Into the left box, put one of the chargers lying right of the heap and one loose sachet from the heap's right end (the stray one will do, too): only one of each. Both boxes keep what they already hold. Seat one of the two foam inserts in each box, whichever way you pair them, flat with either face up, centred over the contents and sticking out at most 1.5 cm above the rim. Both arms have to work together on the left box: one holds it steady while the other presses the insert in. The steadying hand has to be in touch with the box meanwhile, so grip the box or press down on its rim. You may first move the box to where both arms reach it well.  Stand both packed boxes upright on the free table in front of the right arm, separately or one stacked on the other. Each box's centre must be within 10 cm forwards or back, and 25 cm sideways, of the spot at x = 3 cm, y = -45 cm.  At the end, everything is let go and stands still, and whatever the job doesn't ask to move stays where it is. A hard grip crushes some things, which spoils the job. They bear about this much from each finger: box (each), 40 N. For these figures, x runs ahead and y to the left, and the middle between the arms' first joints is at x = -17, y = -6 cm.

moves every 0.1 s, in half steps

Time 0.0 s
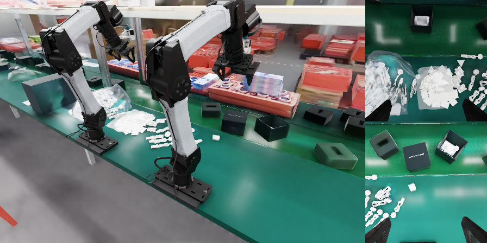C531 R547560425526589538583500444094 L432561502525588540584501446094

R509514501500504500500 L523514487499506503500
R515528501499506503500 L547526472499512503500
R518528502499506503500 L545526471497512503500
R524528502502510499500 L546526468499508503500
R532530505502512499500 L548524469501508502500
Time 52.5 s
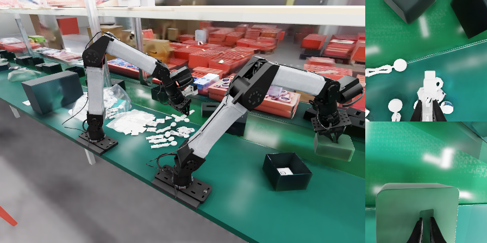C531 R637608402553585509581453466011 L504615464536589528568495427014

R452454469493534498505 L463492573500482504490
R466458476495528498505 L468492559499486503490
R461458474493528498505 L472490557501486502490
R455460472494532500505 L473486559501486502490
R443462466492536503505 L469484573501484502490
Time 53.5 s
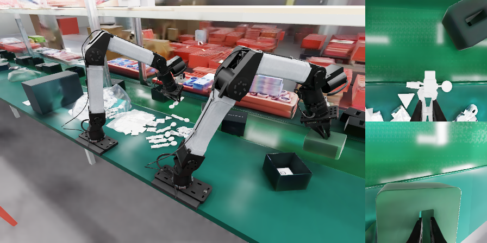C531 R623600396550585487568452444012 L493610492527589537585495448014

R450468467492528501506 L477498560500488504490
R445470465490532502506 L475506560496488508490
R439470463490536502506 L474504574496484508490
R450472469490528502506 L480506561498488507490
R447474466490528502506 L479506559498488507490
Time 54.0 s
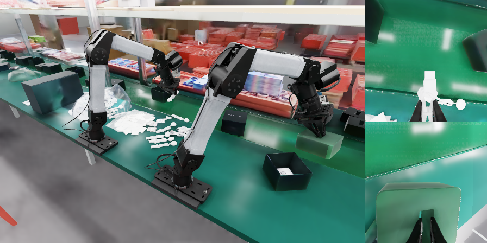C531 R615597392546586477559451436012 L488608506522589540591496459014

R444476463490532502506 L475506560496488508490
R434476460488536502506 L474504575496484508490
R445476467490528502506 L476506562498488505490
R445478465490528502506 L475510560496488508490
R441482462488532502506 L473512561496486508490
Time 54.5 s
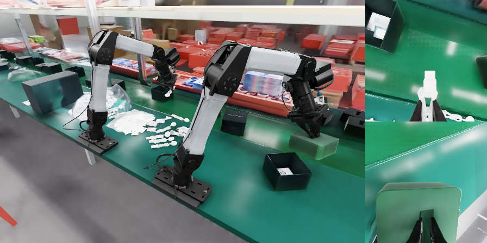C531 R608596389541586469550451429012 L483606517517589542595496469014

R434482458488536502506 L474510575496482508490
R445482465488528502506 L475512560496486508490
R442482464487528500506 L471516562496484508490
R439480461487530500506 L471520562496484506490
R429482458486534503506 L471522577496480506490
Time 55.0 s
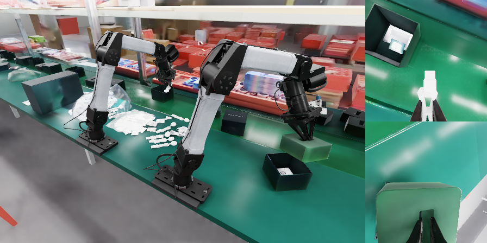C531 R599596384532586460537450422012 L479605532511589544598498481014

R444480463487528500506 L473522559496484506490
R447488466487524500506 L471526562496482506490
R450498467485524501506 L471528562496482506490
R447504466486524503506 L471530577496478506490
R458496473487518500506 L473530559495482504490
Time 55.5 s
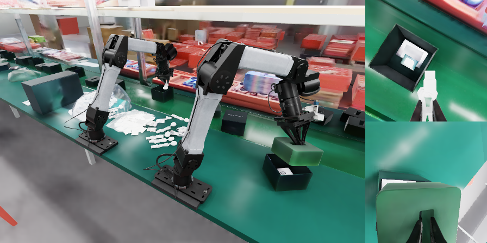C531 R592598381524585454527448419012 L474607547504589546600498493014

R470498477489512500506 L468534557494480507490
R480496480489508498506 L471534553494482507490
R485498482490504497506 L476534562495482504490
R490498484490502497506 L471538555493482505490
R493492486490502495506 L473536531491486505490
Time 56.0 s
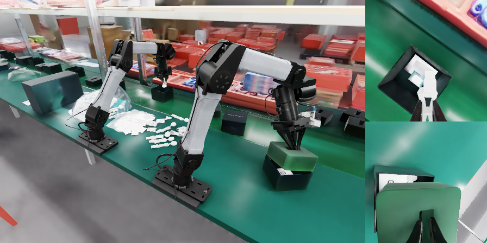C531 R589602380521585452525448418012 L470609559499588547600499505014

R495490487492502495506 L479532523492488507490
R493492488490502495506 L483530519494492507490
R493494488490502497506 L487530524495492504490
R493492486490502497506 L484534521493492505490
R493492488490502497506 L482534520493492505490
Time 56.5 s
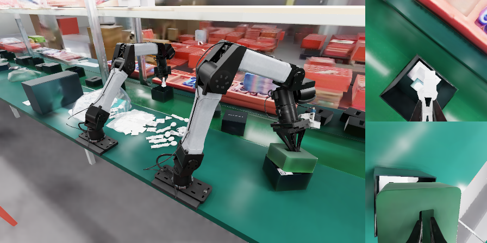C531 R589603380522585452524448418012 L468610564496589546600499510014

R493492486490502497506 L483532517493492505490
R493492486490502497506 L484532514493492505490
R493494486490500497506 L486532514493494505490
R493492486490500497506 L487532511493494505490
R493488486490500497506 L487532505491496505490
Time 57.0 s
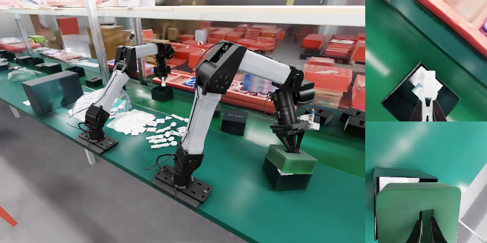C531 R589605380523585452524448418012 L467610567495589546599499513014

R493488488491500499505 L488532502493496505490
R493488488489500500505 L489530500493498505490
R493488486489500500505 L491530499493498505490
R493488488491500499505 L491530499493498505490
R494490489494502500505 L491530499493498505490
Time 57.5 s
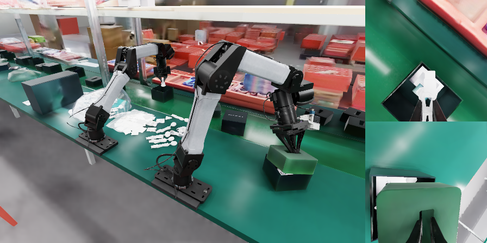C531 R589604379523583450523445420012 L467611567494589545599500514014

R493490492496502500505 L494526500495498504490
R495494498498500501505 L496518500
R497496499500500500505 L498504501
R498498501500500500505 L501496502
R499500503501500502505 L501496502
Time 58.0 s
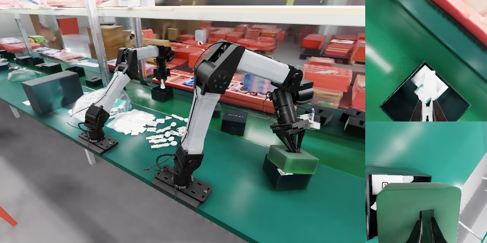C531 R589603378524582449523444421012 L466614567492590543599502515014

R499500503501500502505 L501496502
R501500502500500500505
R503500503502500499505
R503500503502500499505
R503500503502500499505
R503500503502500499505
R503500501502500499505
R503500501502500499505
R504504505512508504507 L497512499500494500490
R503506508520514508507 L495522498500486500490
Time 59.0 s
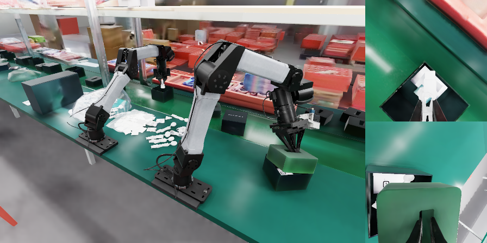C531 R588603378523583449523444420012 L466614567492590543599502515014

R505508513518514508507 L493536498500486500490
R502520512512510510506 L495548498498488501490
R497528516505506513506 L499554496498492501490
R497528520502504512506 L503546501
R502522523503502509506 L504546500
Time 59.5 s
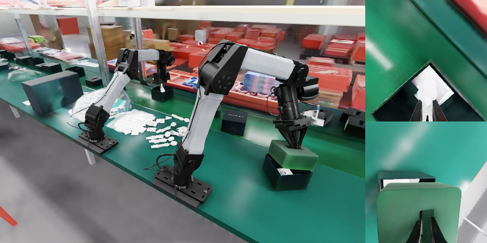C531 R590601381520587454518451415013 L464622567488590541597503522014

R503520525505502509506 L504544500
R501522521507502508506 L505540502
R502524516509502507506 L508536504
R501526508512502509506 L508522504
R504528505514500510506 L507512502
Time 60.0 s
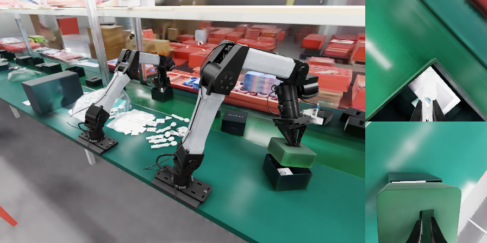C531 R591602384519589459518455412013 L464629567488590542597502523014

R506528500516500509506 L504506500
R508528497518500508506 L504504499
R511526494515500507506 L503506497500502500514
R511526494515500507506 L502504495500502500512
R514524493511498507506 L502476499504502499509
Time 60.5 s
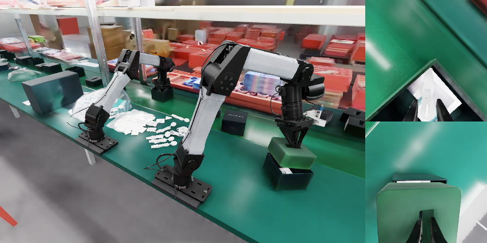C531 R592603384517593466517464408013 L464630567488590542597502523026

R519522489508498505506 L504448505509502495500
R524520489505498502506 L505420509514500493500
R527520492504498499506 L509398512517500489500
R525520497503496497506 L504390511517510489500
R523520498502496495506 L497394510516518490500
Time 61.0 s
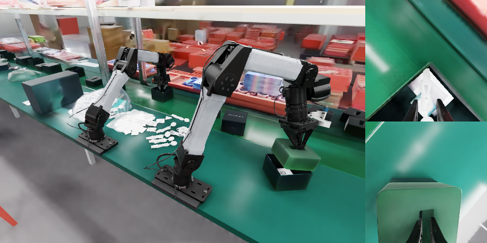C531 R594603382519593469516465408013 L465622568491588546598499522026

R516522498504496492506 L489420506508534493505
R508524497503498490506 L482446504502546495505
R500524494502498489506 L478466504497554497506
R495520493504498488506 L481474501495558498500
R495524493503498486506 L489470500496562495505
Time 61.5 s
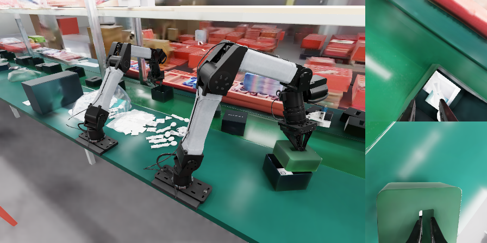C531 R595604382528592471513466407013 L458618568501590544600499499033

R494526496501498487506 L494466496498566494500
R491530493500498489506 L496460495498566494506
R486534492499498492506 L494460496498564494500
R488534491499498496506 L502460493500552494500
R485538493497498503506 L504458494500548494500
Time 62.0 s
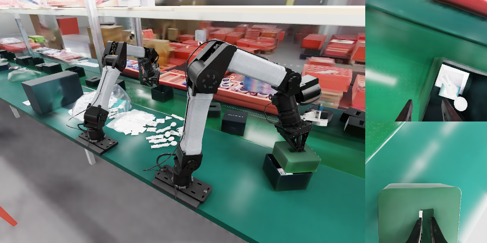C531 R594605382538588473510467406013 L453619568514592537595498470040

R482542492496498508506 L506460493500544494500
R478546491495498510505 L502460495500544494500
R478548498500498513500 L502472495500534494500
R472552500501498515500 L499482492496534495505
R467556497501498519500 L499488492494536496506
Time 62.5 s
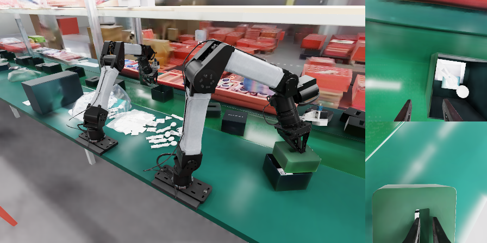C531 R594605381541586471508465407018 L451614568521592534588498452043

R465556498501498519500 L504488492495534493500
R466556495501498521500 L504498492493524494500
R467556497499498522500 L509508488492518495500
R467556497499498522500 L512506491493512494500
R466556500499496522500 L514502493495510493500
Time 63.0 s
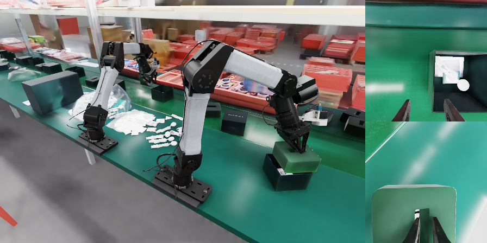C531 R594605381542586471507465407018 L450613568524592530583497445045

R467556497499498522500 L513500495497508492500
R469552497499498522500 L509500497498506494500
R470552498499498522500 L506500500
R468552499499496522500
R468552499500496523500
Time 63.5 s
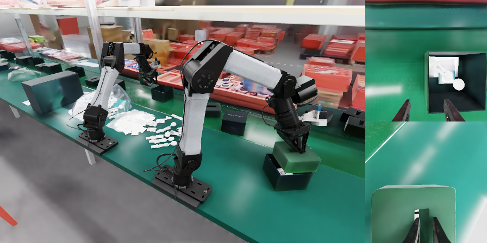C531 R594605381543585471507464407018 L452613567528592529581494442045

R468552499500496523500
R468552499500496523500
R468552499500496523500
R468552499500496523500
R468552499500496523500
R468552499500496523500
R500500500500500500500
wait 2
R496504500
R496492500504500505493
R496480501507500506493
R493474505519502512492
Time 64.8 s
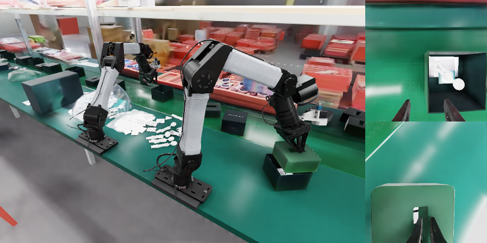C531 R593604381540587472508466406011 L452613567528592528581494442045

R495474508533504515500
R498474507542506516500
R497482510546506520500
R495490517544504520492
R495494521541502519492
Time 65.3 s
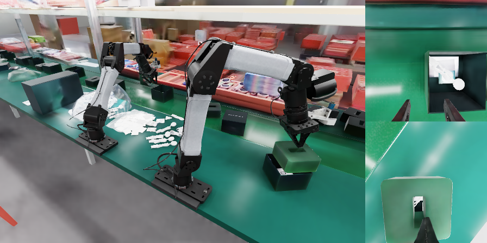C531 R592599380529595491506489401000 L452613567528592529581494442045

R498496518530500512500
R501496515519500506500
R506496511509498501500
R512494509
R517494505
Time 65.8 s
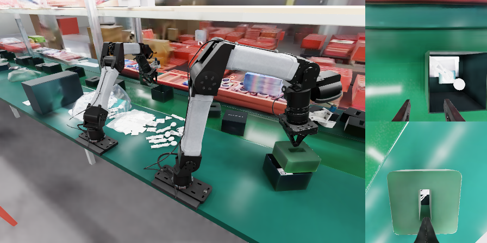C531 R590599382524597500505498400000 L452613567527592529581494442045

R518494504
R516494503
R513496501
R511498500
R509498501
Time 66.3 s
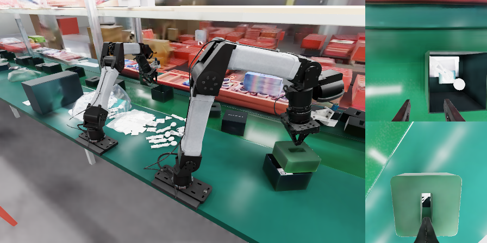C531 R591599382525597500505499400000 L452613567527592529581494442045

R506498500
hold
hold
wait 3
R502502499
R506506498
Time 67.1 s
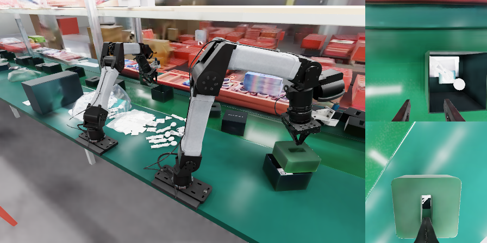C531 R592598382526597501505499400000 L452613567527592529581494442045

R506510498501500502500
R504514499501500504500
R502514499500500506500
R500516500
R500520500500500506500
